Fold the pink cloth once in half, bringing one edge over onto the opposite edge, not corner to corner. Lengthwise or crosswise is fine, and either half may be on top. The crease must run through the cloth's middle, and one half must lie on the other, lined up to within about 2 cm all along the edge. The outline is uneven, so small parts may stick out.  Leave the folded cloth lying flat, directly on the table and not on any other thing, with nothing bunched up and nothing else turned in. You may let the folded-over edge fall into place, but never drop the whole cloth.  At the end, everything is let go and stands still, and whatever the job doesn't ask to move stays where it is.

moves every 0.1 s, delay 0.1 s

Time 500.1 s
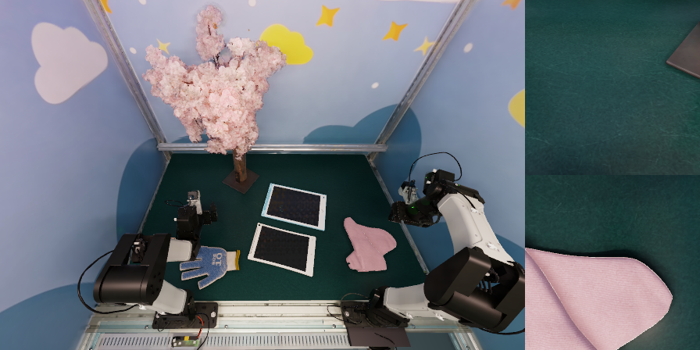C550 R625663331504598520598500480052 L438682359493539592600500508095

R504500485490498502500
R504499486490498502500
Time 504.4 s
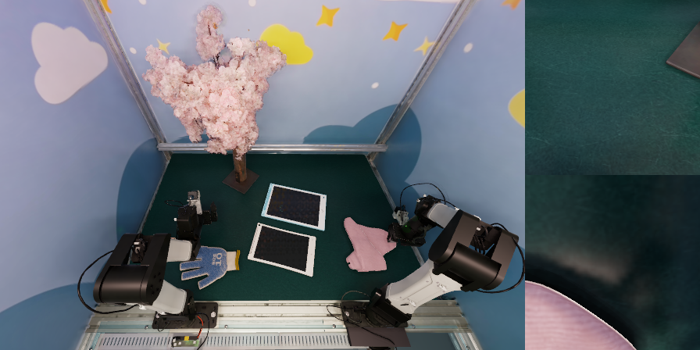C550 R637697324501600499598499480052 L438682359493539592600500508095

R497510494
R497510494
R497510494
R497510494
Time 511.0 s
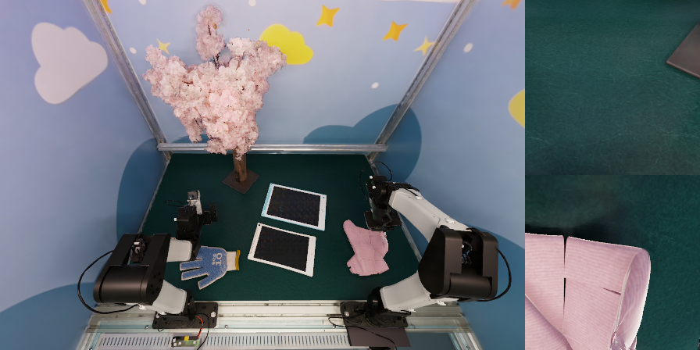C550 R614677328541591493591459495009 L438682359493539592600500508095

R469493506502501480500
R470496508504500480500
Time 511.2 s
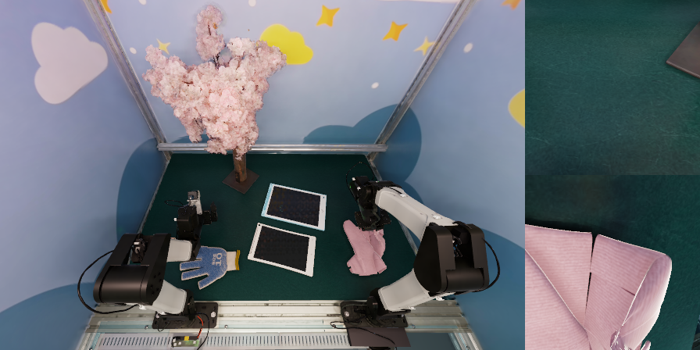C550 R608678329549587492587451499009 L438682359493539592600500508095

R473500508505500481500
R477501509507500482500
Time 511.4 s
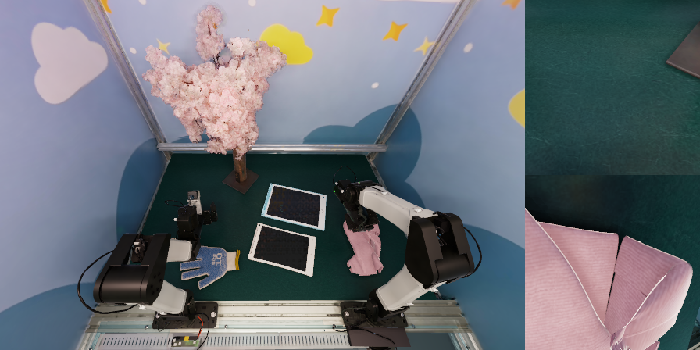C550 R602680329556582492583444502009 L438682359493539592600500508095

R486496508507501487500
R490496508508501488500
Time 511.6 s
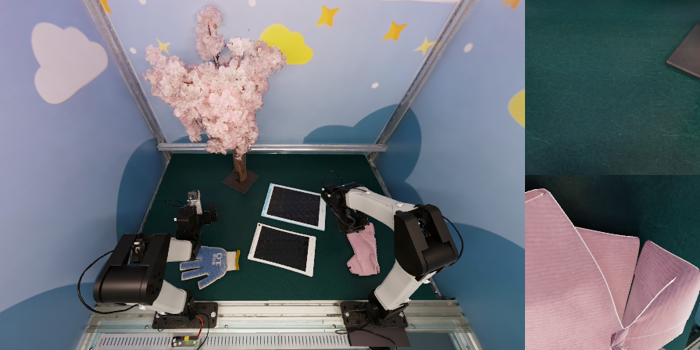C550 R597683330563578494578438505009 L438682359493539592600500508095

R492495508507501490500
R491497508506500490500
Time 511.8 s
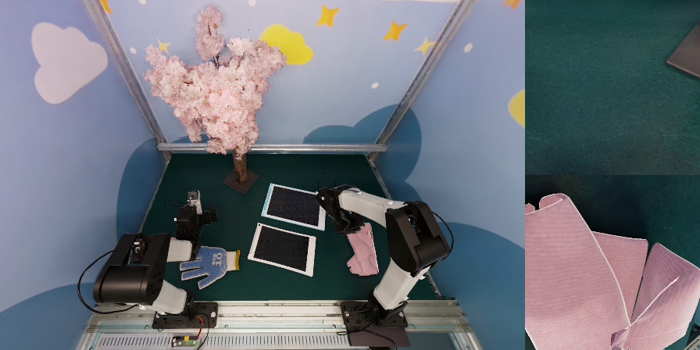C550 R596685330567574495574433503009 L438682359493539592600500508095

R492496508506499492500
R494495508506500494500
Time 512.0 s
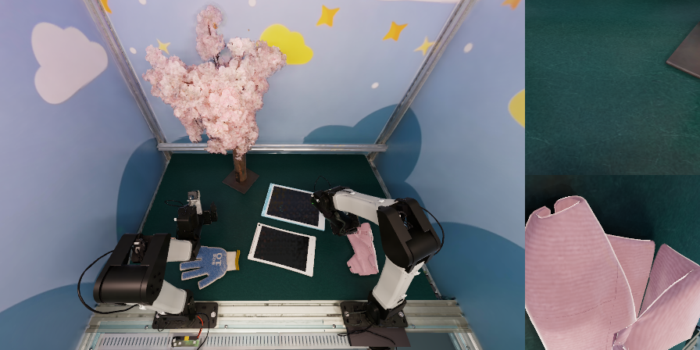C550 R594687330570572495572431505009 L438682359493539592600500508095

R496494508506500496500
R495495508506500497500
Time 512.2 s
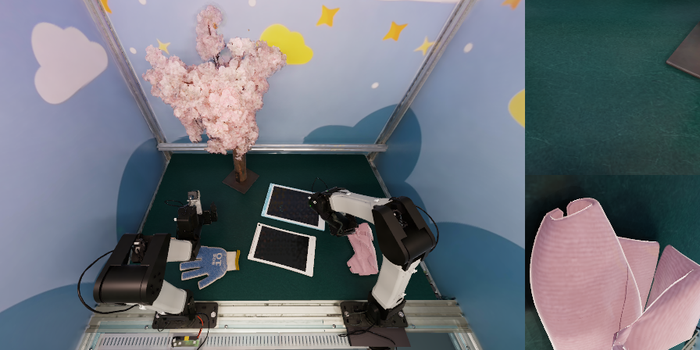C550 R594688331571570496571429504009 L438682359493539592600500508095

R494496508506500498500
R494497508506500498500
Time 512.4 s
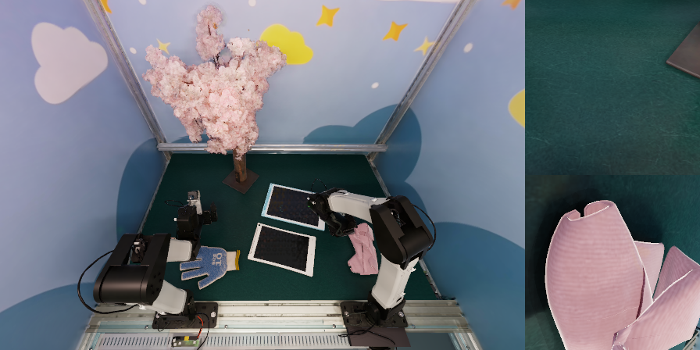C550 R593688331571570496570429504009 L438682359493539592600500508095

R494498508505500498500
R495496507505500499500
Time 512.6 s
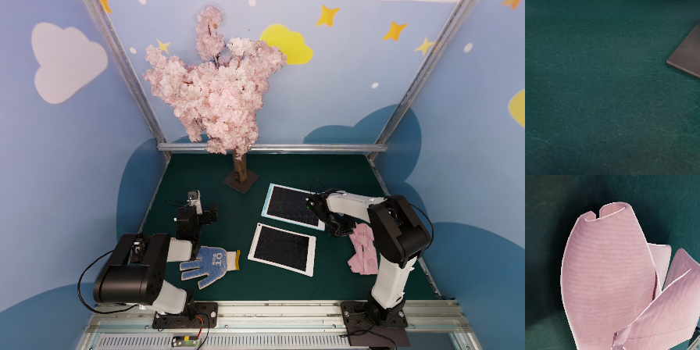C550 R593689331571570496570429504009 L438682359493539592600500508095

R496493507505500499500
R497490506505500499500
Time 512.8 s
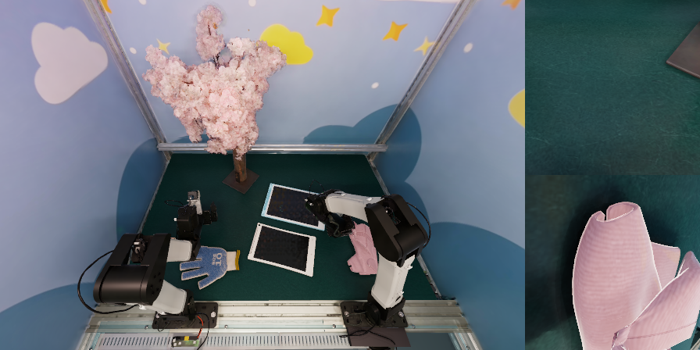C550 R592691331571570496570429504009 L438682359493539592600500508095

R497490506505500499500
R497490505504500499500
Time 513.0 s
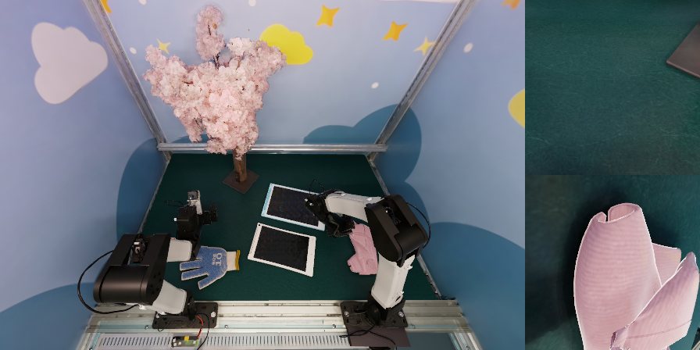C550 R592691331571570497570429504009 L438682359493539592600500508095

R497490505504500499500
R497490505504500499500
R497490505504500499500
R497490505504500499500
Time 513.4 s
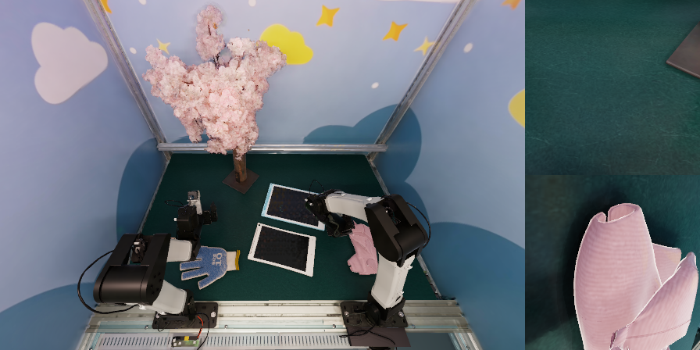C550 R592691331571570497570429504009 L438682359493539592600500508095

R498490505504500499500
R500491504503500498500
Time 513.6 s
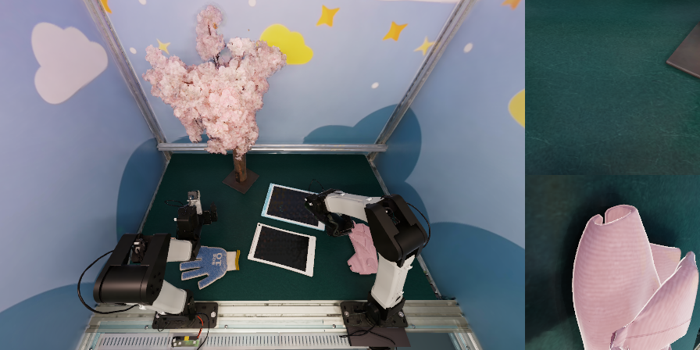C550 R591690332571570498570429503009 L438682359493539592600500508095

R501493502
R501494501
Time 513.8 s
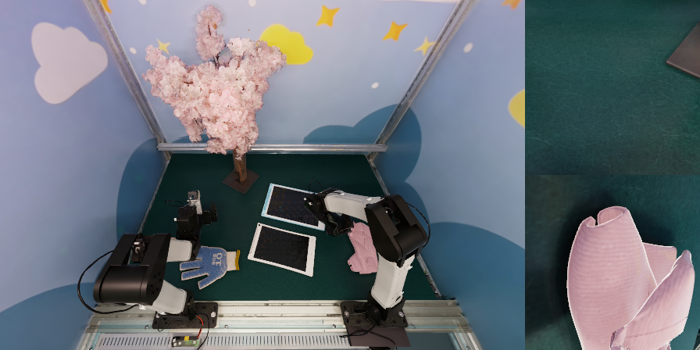C550 R591690333571570498570429502009 L438682359493539592600500508095

R501494500
R501495500
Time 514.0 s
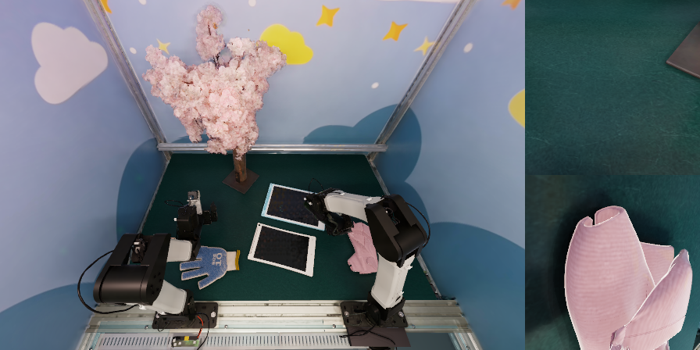C550 R591689333572570498570428501009 L438682359493539592600500508095

R501495500
R501495500
R501495500
R501495500
R501495501
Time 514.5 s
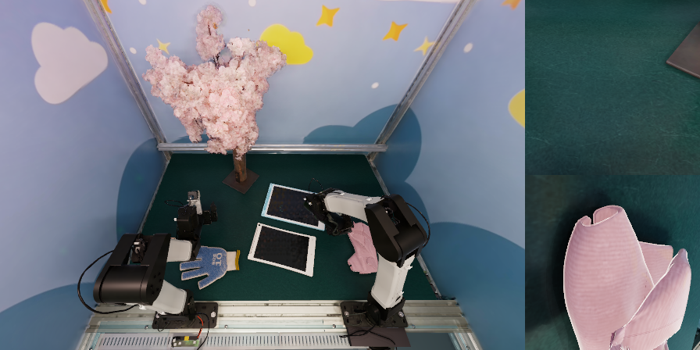C550 R591689332572569498569428501009 L438682359493539592600500508095

R500496501
R500497501
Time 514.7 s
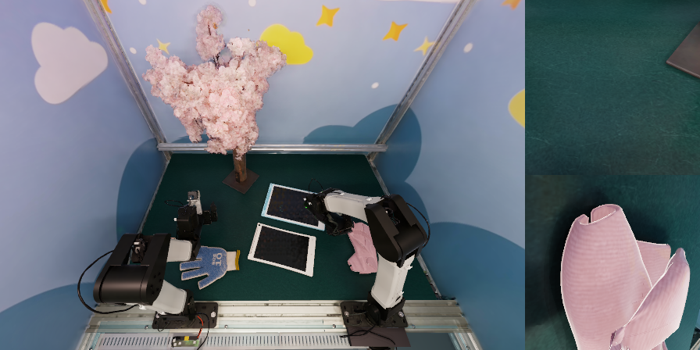C550 R591689333572569499569428502009 L438682359493539592600500508095

R500497501
R500498501
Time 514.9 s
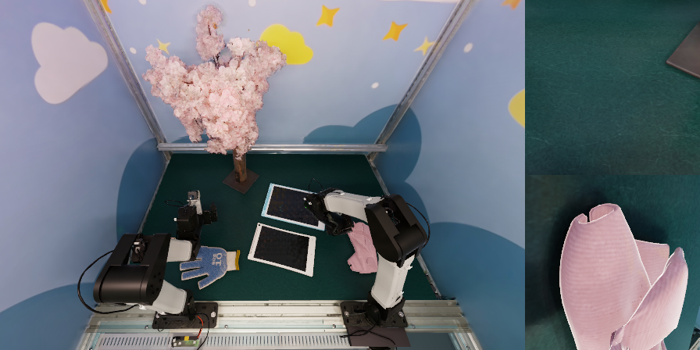C550 R591689333572569499569428502009 L438682359493539592600500508095

R500498501
R500498501
R500498501
R500498500
R500498500
R500498500
R500498500
R500498501
R499498501501500501518
R498498501501500501518
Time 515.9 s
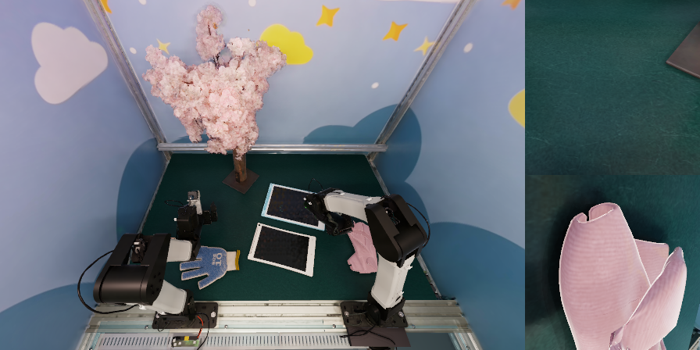C550 R591689333573569499569428502016 L438682359493539592600500508095

R498498501501500501511
R498499501
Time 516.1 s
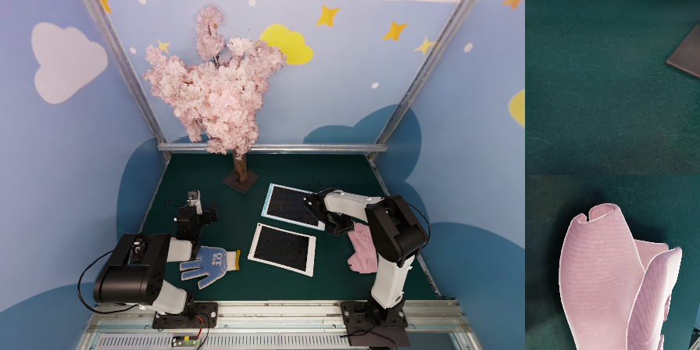C550 R591688333572569499569428502026 L438682359493539592600500508095

R488493502502499506500
R478487505504498511500
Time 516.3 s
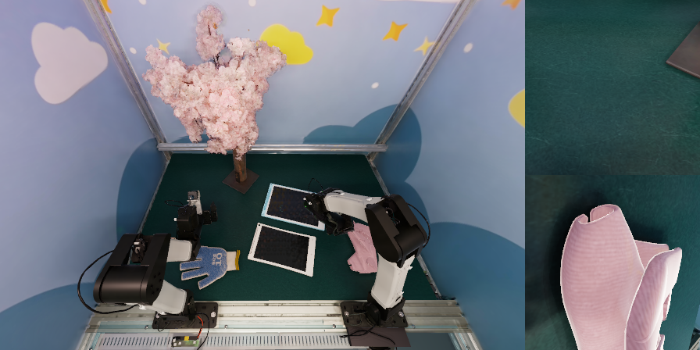C550 R591688333572569499569428501027 L438682359493539592600500508095

R474472504506497518500
R474463501506496522500
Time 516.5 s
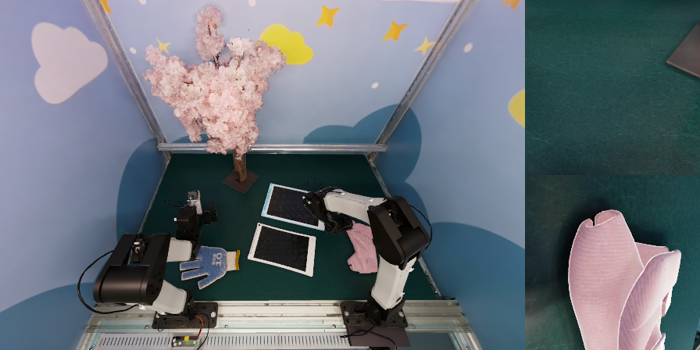C550 R588686334569572503572431500027 L438682359493539592600500508095

R485457494505495525500
R492456489503494525500
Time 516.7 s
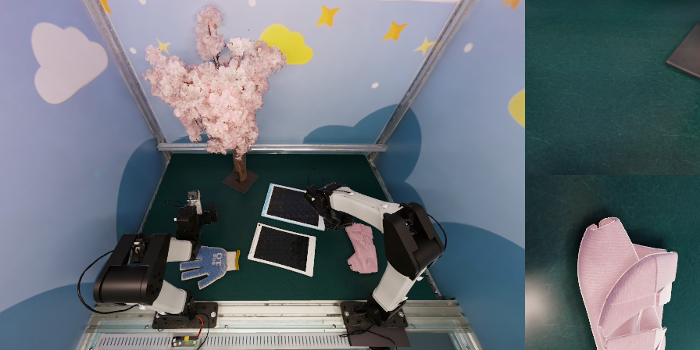C550 R585678335561579509579439496027 L438682359493539592600500508095

R501459484502493526500
R507462481502492526500
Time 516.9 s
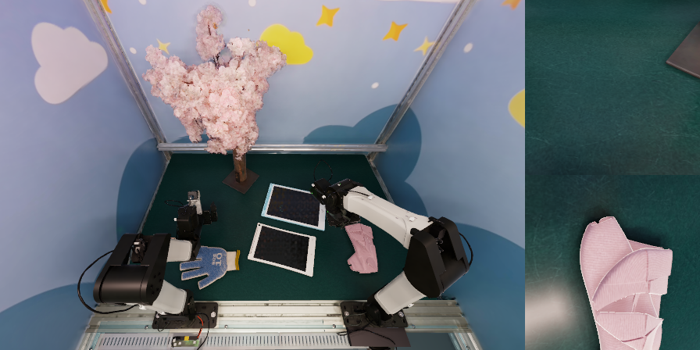C550 R584667333548586516588452495027 L438682359493539592600500508095

R510466478502491526500
R511469476503490526500
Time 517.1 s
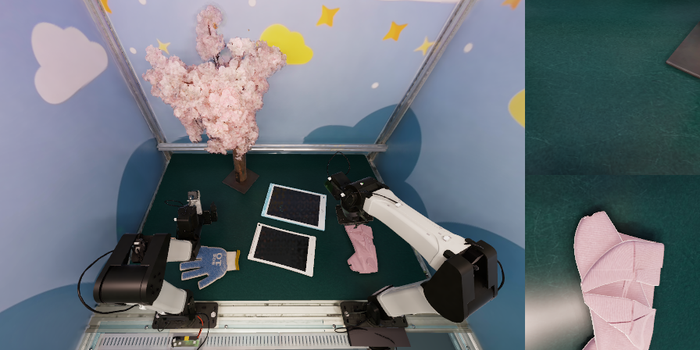C550 R588659330537590521593464493027 L438682359493539592600500508095

R504486482499490518500
R496500491497490512500
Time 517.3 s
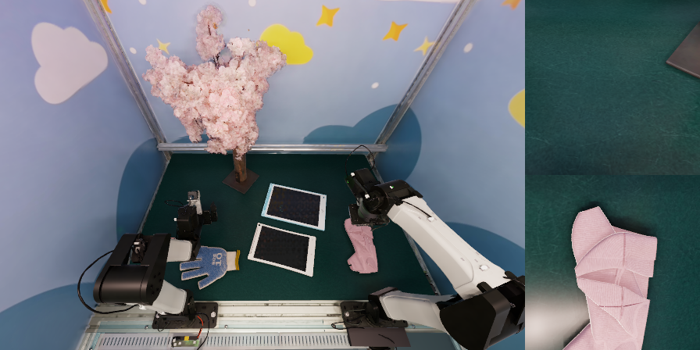C550 R592653326528593525596473492027 L438682359493539592600500508095

R488510499495491507500
R489512503496493505500
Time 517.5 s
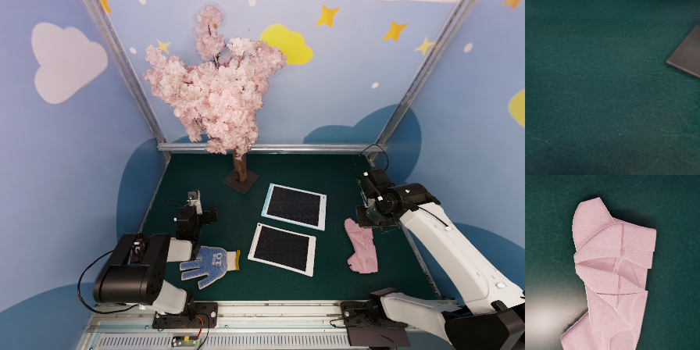C550 R592653325525594525597475496027 L438682359493539592600500508095

R492510504497495504500
R493510504497496503500
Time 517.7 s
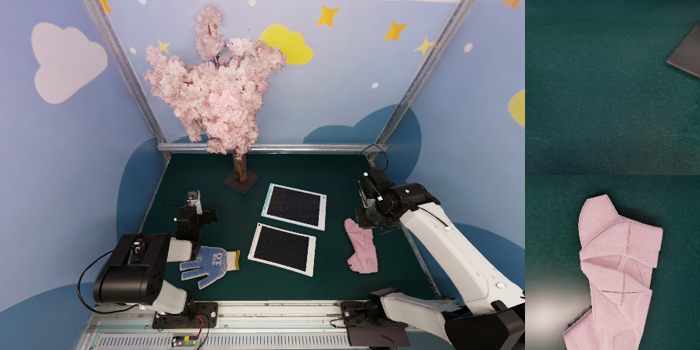C550 R591653324524594524597476498027 L438682359493539592600500508095

R493510504498497503500
R493510505498497503500
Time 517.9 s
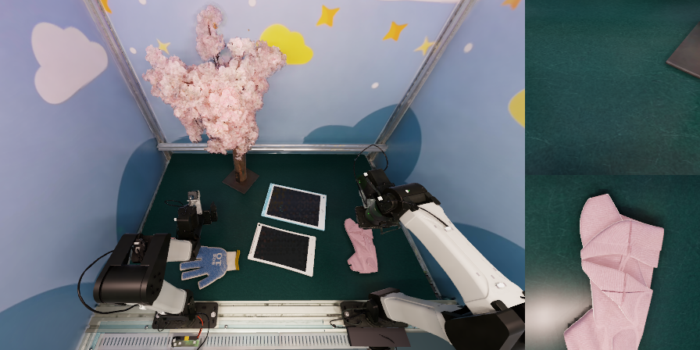C550 R591653324524594524597476498027 L438682359493539592600500508095

R493510505498497503500
R493509505498497503500
R493509505498497503500
R493509505498497503500
R493509505498497503500
R493509505498497503500
R494508505499498503500
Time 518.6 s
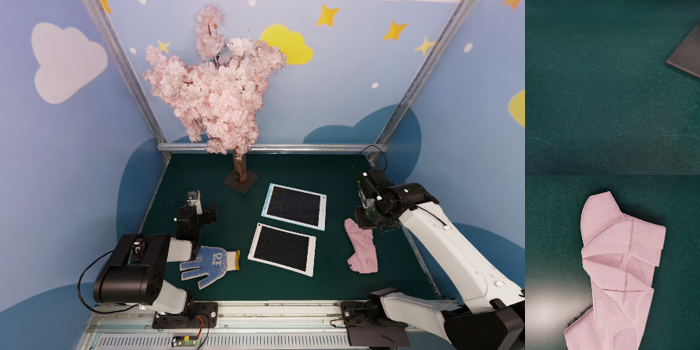C550 R591654324523595523597476499027 L438682359493539592600500508095

R496505504500498503500
R498502504
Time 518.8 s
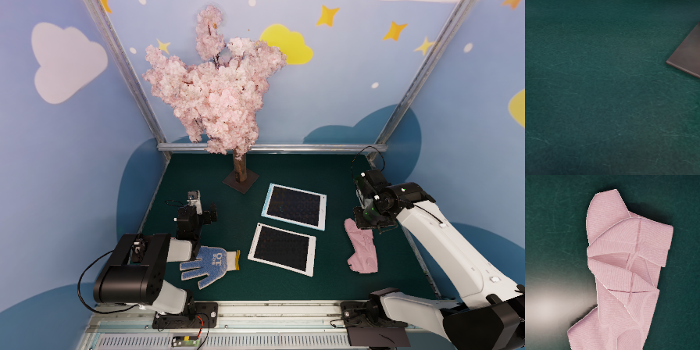C550 R590655325522595521597478501027 L438682359493539592600500508095

R499500503
R499500503
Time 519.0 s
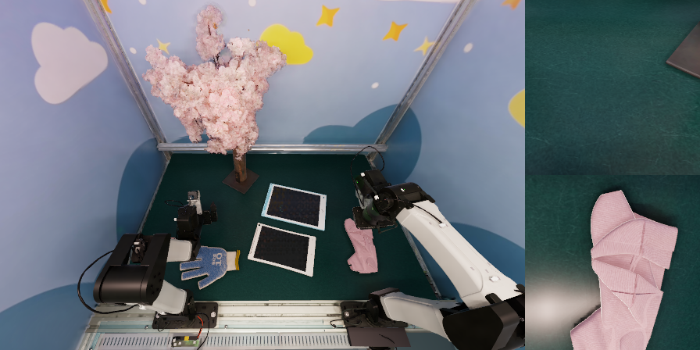C550 R589655325521595522598478502027 L438682359493539592600500508095

R499500502
R500500502
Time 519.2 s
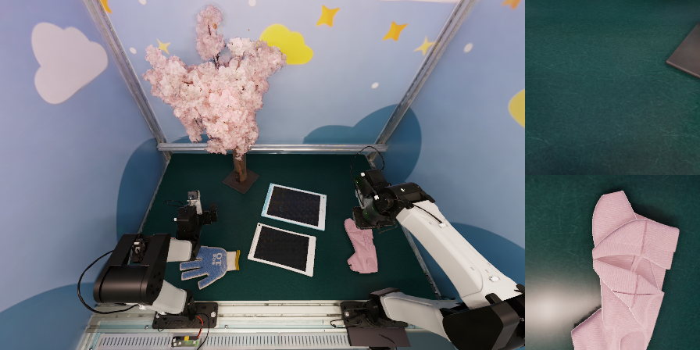C550 R589655325520595522598479502027 L438682359493539592600500508095

R500500502
R501500502
R500500502
R501500502
R500500502
R500500502
R500500502
R501500502
R501500502
R501500502
R500500502
R500500502
R500500502
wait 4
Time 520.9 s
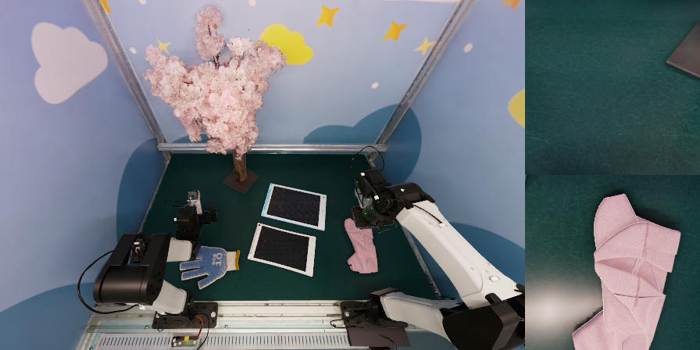C550 R589655325520595522598479502027 L438682359493539592600500508095

done
